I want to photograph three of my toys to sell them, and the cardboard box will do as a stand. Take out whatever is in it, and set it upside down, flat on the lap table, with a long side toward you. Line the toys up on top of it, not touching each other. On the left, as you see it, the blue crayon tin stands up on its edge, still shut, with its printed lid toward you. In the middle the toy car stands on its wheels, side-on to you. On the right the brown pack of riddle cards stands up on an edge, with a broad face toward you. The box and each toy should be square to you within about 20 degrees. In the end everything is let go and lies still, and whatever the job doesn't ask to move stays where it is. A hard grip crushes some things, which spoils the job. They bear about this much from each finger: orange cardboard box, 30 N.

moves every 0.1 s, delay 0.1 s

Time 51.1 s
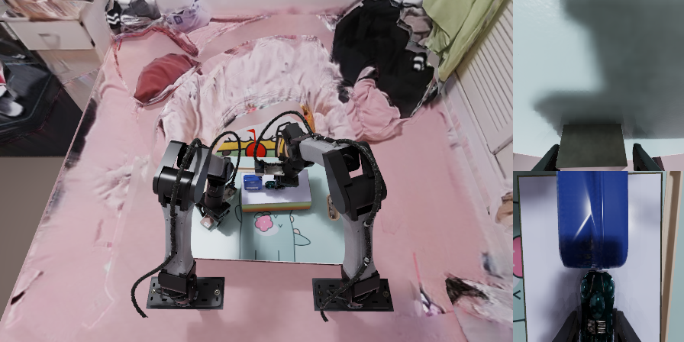C560 R511728366460591498499502600044 L453745339477592469580500440059

R505505488495500498500 L498503500
R508492489495499498500 L498503499500500501469
R510477492496499498500 L499503499500500501469
R512464501500501500500 L499500496498500501484
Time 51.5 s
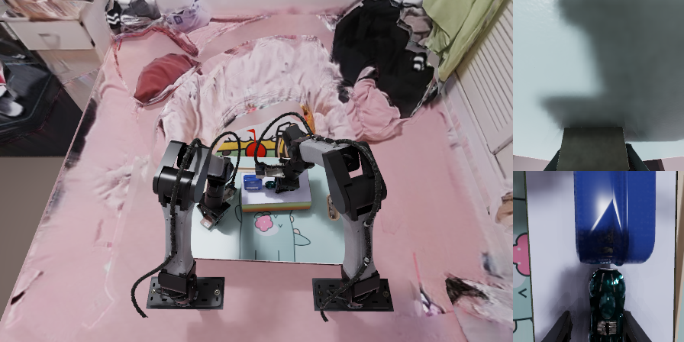C560 R511729363461592494499505600044 L453745339477592469580500440040

R511452513506504503500 L498499493497500501495
R511449520510505504500 L498498491496500501500
R514454514511511506500 L500488494498499500500
R517464505509515507500 L501477498500498500506
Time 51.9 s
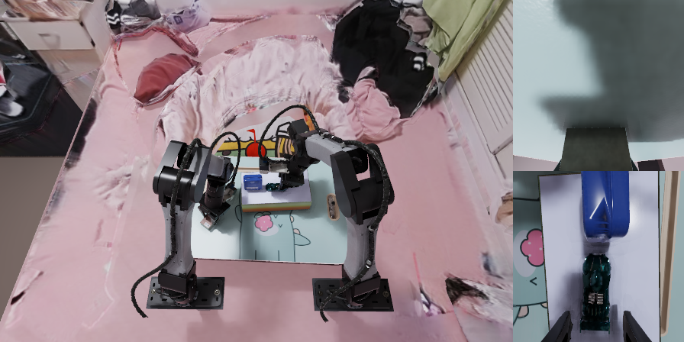C560 R515721365460592498502503600044 L453746339477592469580500440033

R525473492507521508500 L505470501505497498500
R532477488507524509500 L509463505511495497500
R534477489508526510540 L511461500517493495500
R534475493510527510540 L511463492519491494500
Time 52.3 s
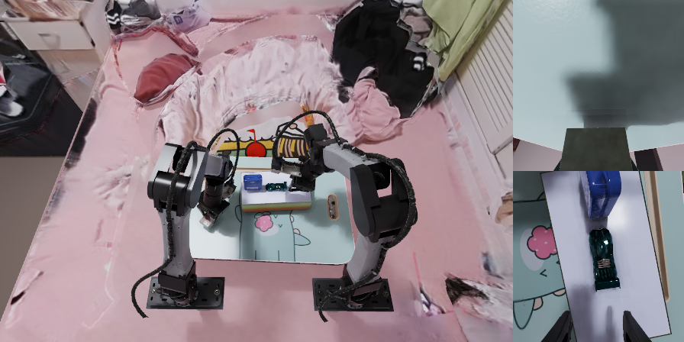C560 R524716359457590508520501598054 L453739339479594473581501442034

R532475495510527511530 L512466486521490494500
R532477494510527511510 L515467488524489493500
R532478493510526510505 L517467492526489493500
R533479491510526510500 L516466493527488492500
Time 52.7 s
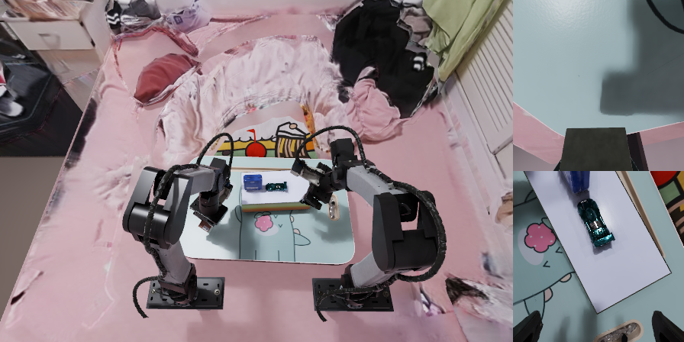C560 R536712352455586526547498588093 L455730332485598489586508449034

R533478491510526510500 L515466494527487492500
R533479491509526510500 L513467492527486493500
R533480491509525510500 L511468491526485493500
R533481490509525510500 L508468491526484494500
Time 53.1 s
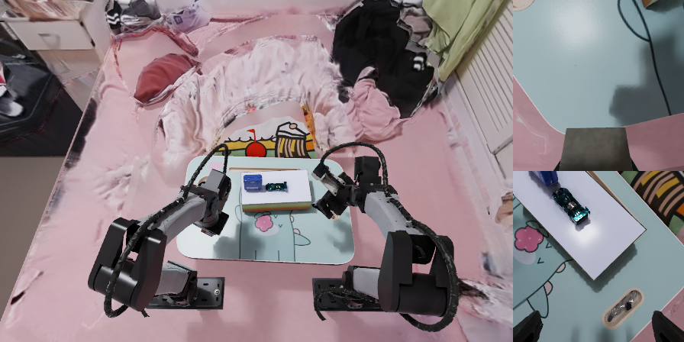C560 R547709346459580543569497572093 L459720326493599513591512460034

R533482488509525510500 L504467493527483495500
R533482488509524509500 L502468494527483495500
R533482488509524509500 L503468497527483494500
R534483487509524508500 L504468499527482493500
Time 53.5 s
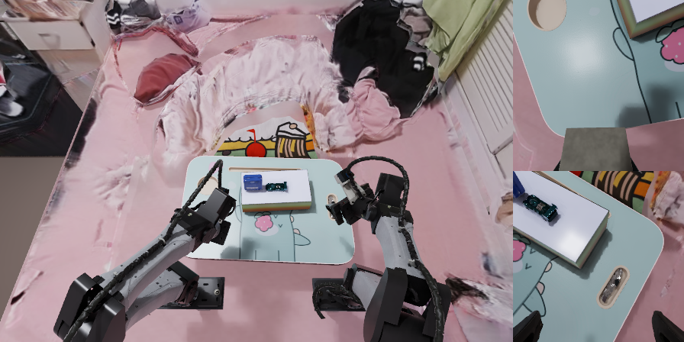C560 R559706341467574559586499550093 L462711322497593538595515471034

R532486487508522507500 L511468501527484490500
R529487488507519505500 L516469503528485488500
R517490493505512504500 L524471507526487487500
R507493497503506503500 L531472511525487487500
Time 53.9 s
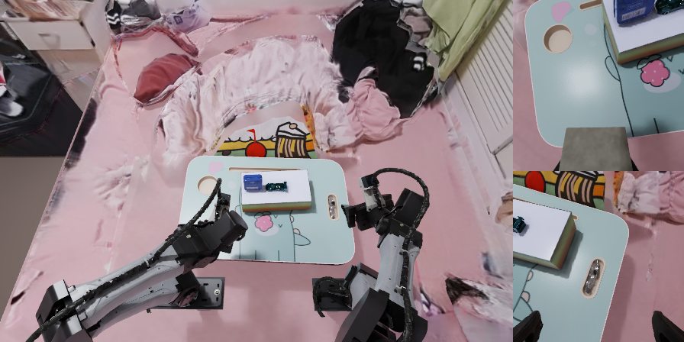C560 R571702337481567571597500526093 L470703319503580560597512480034

R500495500502502502500 L536472514523488486500
R499496500 L534471516521490485500
R499496500 L541468520521491483500
R500496501 L546470522521491484500
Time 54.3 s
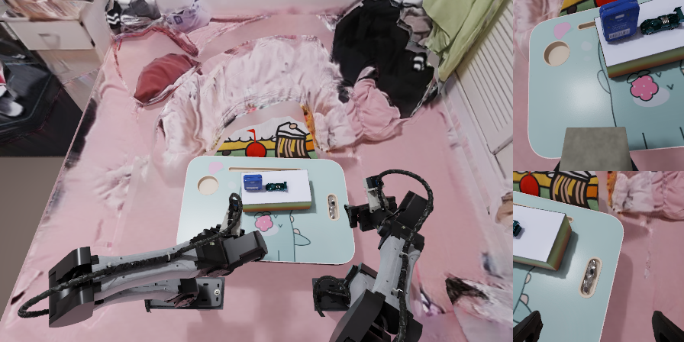C560 R571702337481567571597502525093 L476704319500573568598514485034

R500496501 L553473523520492485500
R500497501 L555476523520493486500
R501497501 L555477523520493486500
L555473522520494485500
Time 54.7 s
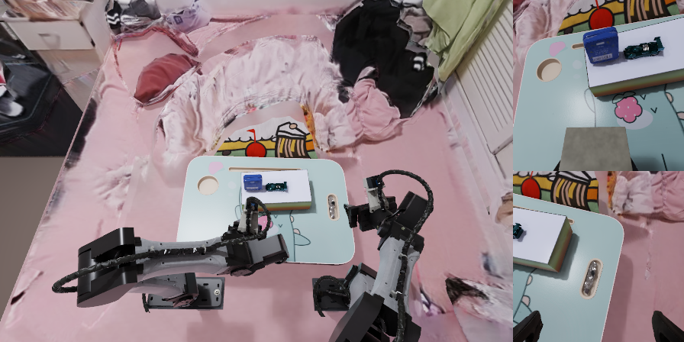C560 R570702337480566572597502524093 L489704324498565576598515490034

L556473522520494485500
L554473521520495485500
L554473520520495485500
L543473516517496486500
